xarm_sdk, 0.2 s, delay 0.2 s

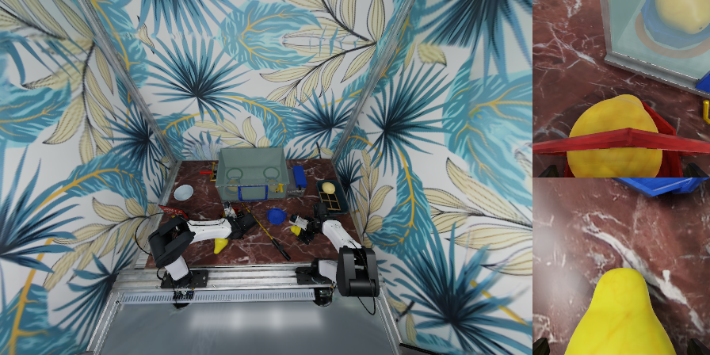R 205 -256 35, 18 35 -92, 89 -46 0, 92. L 284 122 63, 71 32 -62, 41 -91 1, 85. Camera -105 -34 923, 60 -4 -80, -3 -100 3
right.set_servo_cartesian([205.2, -256.0, 34.7, 179.9, -23.5, 62.7])
right.set_gripper_position(823)
left.set_servo_cartesian([284.2, 122.1, 63.3, 179.1, -51.5, 25.2])
left.set_gripper_position(760)

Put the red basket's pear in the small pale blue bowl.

right.set_servo_cartesian([204.9, -256.0, 34.4, 180.0, -23.5, 62.7])
right.set_gripper_position(830)
left.set_servo_cartesian([285.9, 123.1, 64.2, 179.9, -51.7, 24.6])
left.set_gripper_position(713)
